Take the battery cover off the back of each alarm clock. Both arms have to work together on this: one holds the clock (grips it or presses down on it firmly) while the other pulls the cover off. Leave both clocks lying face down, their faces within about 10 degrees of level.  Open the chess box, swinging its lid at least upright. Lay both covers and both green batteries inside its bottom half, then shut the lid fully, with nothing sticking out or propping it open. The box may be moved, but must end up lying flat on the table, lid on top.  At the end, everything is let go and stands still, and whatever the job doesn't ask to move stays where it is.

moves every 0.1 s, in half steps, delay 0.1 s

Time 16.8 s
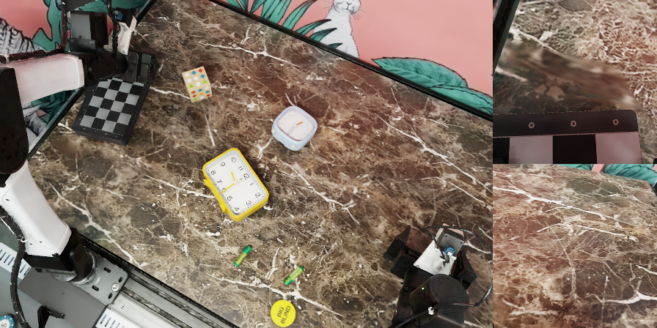C571 R591671272554540574584480450096 L429680381517578561596501472090

L502550415483506500500
L502548435483504500500
L501548450483502500500
L505528474483500500500
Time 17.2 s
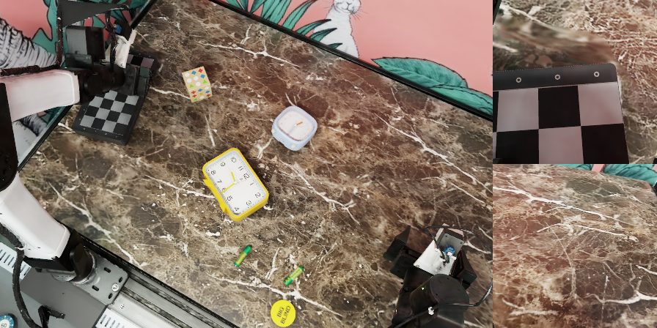C571 R591671272554540574584480450096 L429680374518577561595501469090

L511508491483500500500
L510474490483500500500
L508442491487500499500
L500458483487498499500
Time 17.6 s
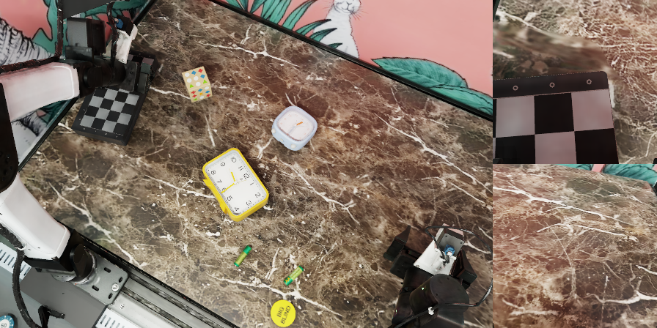C571 R591671272554540574584480450096 L430677375519579558595501468090

L498482479489498500500
L498512479487498499500
L498530479486498500500
L500526483489498500500
